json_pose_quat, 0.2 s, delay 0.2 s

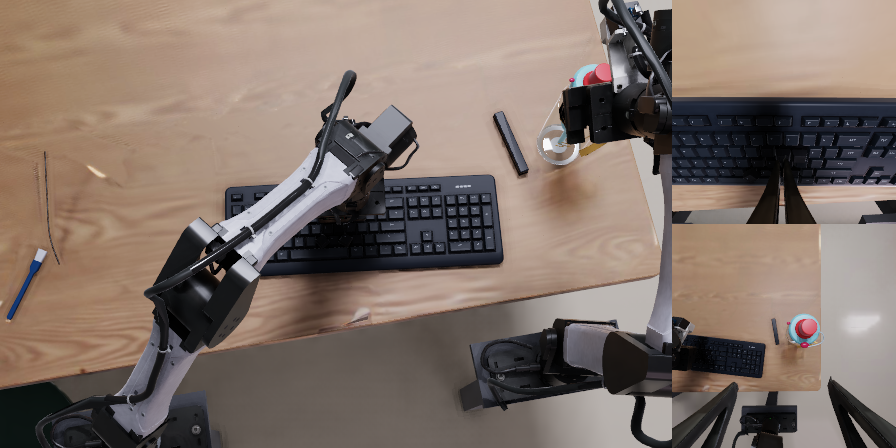R 275 -358 311, 47 -1 -88, 0 -100 1, 92. L 280 -45 47, 4 1 -100, -11 -99 -2, 2. Camera -75 27 1185, 28 -4 -96, -17 -99 0
{"right": {"position": [0.275, -0.358, 0.311], "rotation": [0.007, 0.970, 0.002, 0.243], "gripper": 0.092}, "left": {"position": [0.280, -0.045, 0.047], "rotation": [0.007, -0.998, 0.057, -0.022], "gripper": 0.002}}

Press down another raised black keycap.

{"left": {"position": [0.278, -0.042, 0.033], "rotation": [0.020, -0.998, 0.057, -0.010]}}
